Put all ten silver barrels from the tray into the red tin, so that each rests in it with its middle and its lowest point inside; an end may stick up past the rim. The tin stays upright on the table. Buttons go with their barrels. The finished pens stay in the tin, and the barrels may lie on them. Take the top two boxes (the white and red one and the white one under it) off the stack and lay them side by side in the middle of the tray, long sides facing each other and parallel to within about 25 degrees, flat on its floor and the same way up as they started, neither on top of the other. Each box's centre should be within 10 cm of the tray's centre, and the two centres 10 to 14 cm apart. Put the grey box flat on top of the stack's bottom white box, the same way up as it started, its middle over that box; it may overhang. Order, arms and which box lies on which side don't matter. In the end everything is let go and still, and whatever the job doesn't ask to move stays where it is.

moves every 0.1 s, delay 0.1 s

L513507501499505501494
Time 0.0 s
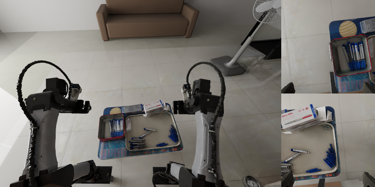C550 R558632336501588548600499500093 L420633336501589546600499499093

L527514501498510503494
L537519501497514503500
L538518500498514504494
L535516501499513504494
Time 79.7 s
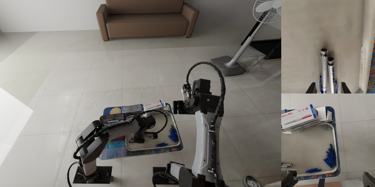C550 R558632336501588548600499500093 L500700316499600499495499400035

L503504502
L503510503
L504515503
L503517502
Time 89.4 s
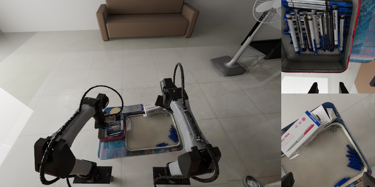C550 R542652351517592535589501454093 L440673329499600499520499402030

R487515523502524500500 L497487494500504500500
R488511520502520500500 L501489495500503499500
R487516521501522500495 L502489497
R488518520501525500495 L502489498
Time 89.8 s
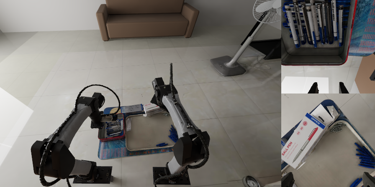C550 R537657357521593531580502440092 L439673327499600498517498401030

R491512516502520499500 L503490499
R488517516500522499500 L502491499
R488519517499524499500 L502494499
R491513515500520499500 L502497499
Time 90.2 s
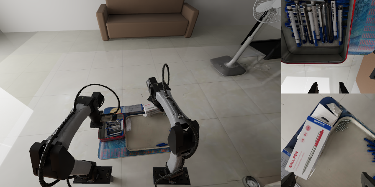C550 R531662364525593527566504425089 L439670327499600499516499401030

R491518512498520499500
R493517507497519498500
R492514511498519498500
R495513505498514497500
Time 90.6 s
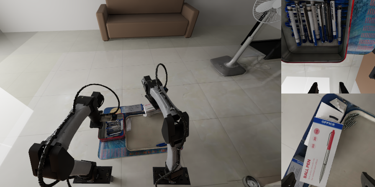C550 R526668371526594522552506415089 L439670327499600499516499401030

R498512501497513496500
R500509500497511496500
R499508503497511496500
R500510501497509496500
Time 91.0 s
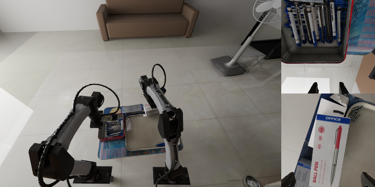C550 R524670373527594519543506410089 L439670327500600499516499401030

R500511499496508496500
R501510497496507496500
R500508499497507496500
R499509499496507496500
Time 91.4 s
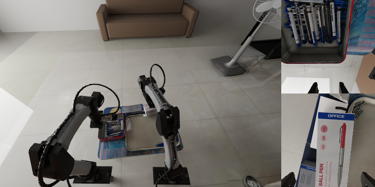C550 R523672375528595517537506407089 L439670327500600499516499401030

R501508497496505496500
R503507495496504496500
R505505492496502495500
R504505493496502495500
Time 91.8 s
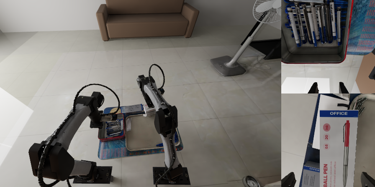C550 R522673376528595516533506406089 L439670327500600499516499401030

R504505493496501495500
R504505494496501496500
R504504495497501496500
R504502497498500497500
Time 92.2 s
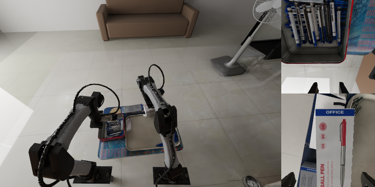C550 R522674375530595513533502406089 L439670327500600499516499401030

R503500499
hold
hold
hold
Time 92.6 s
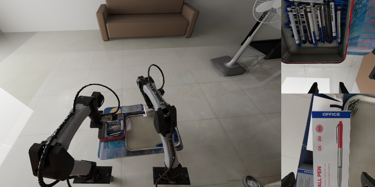C550 R523674374532594512533501405089 L439670327500600499516499401030

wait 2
R507514501499501500500
R514527502497501499500
R519535502496502499500
R515527504
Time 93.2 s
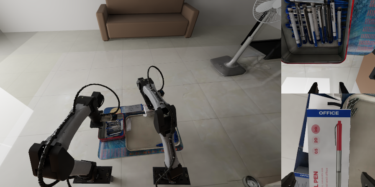C550 R525680373533594508532496405089 L439670327500600499516499401030

R509519506
R503513505
R501510504
R501507503
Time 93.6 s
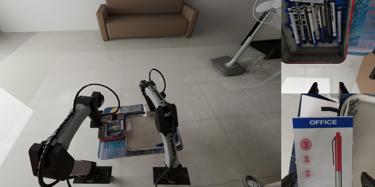C550 R527685374533594507530497405089 L439670327500600499516499401030

R501506502
R502505500
R502504500
R502503499500499501495
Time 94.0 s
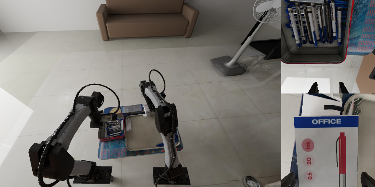C550 R527686374533594508530497405089 L439670327500600499516499401030

R502503499500499501495
R502503499500499500492
R501499500501499501492
R500496501501499501492
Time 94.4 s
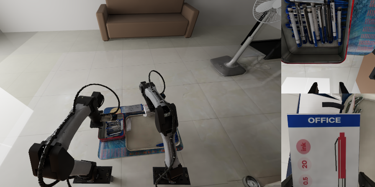C550 R527688374533594507531496405078 L439670327500600499516499401030

R500496501501500501492
R500495500501500501492
R499495500501500501492
R499495500501500501492
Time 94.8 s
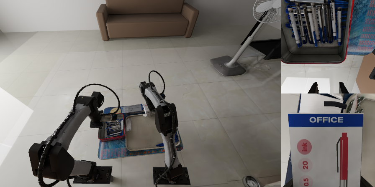C550 R527688374533594508532496405067 L439670327500600499516499401030

R500495500501500501492
R500495500501500501492
R500496500501500501492
R500497500501500500492
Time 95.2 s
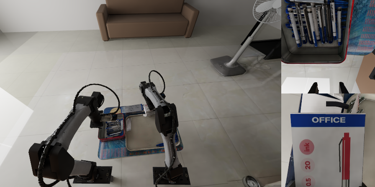C550 R527687374533594509532498405057 L439670327500600499516499401030

R500500500500500500492
R500501500500500500495
R500502500499500500495
R500493500499500500506
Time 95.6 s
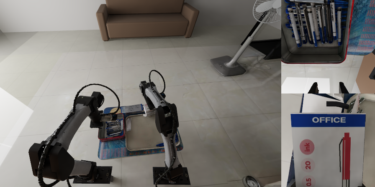C550 R527686374533594509532498405056 L439670327500600499516499401030

R500485500
R501476497
R502473494
R505478485
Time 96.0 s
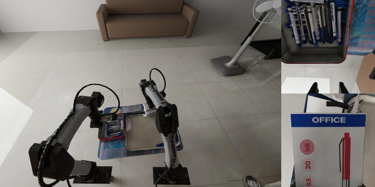C550 R527682375532594510532499405056 L439670327500600499516499401030

R506479479
R505484483
R503491488
R501499495
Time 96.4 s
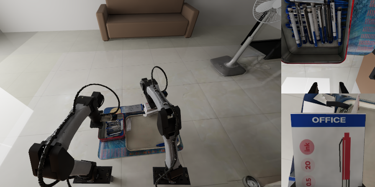C550 R528675371532594511532500405056 L439670327500600499516499401030

R501504496
R501504497
R500504498
R500504499
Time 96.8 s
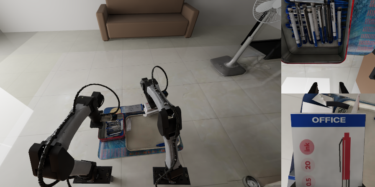C550 R529675370532594509532498405056 L439670327500600499516499401030

R500504500
R500504500
R500504500
R500504500
R500503501
R500503501
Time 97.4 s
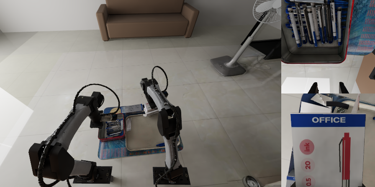C550 R529675369532594509532498405056 L439670327500600499516499401030

R500503501
R499502501
hold
hold
hold
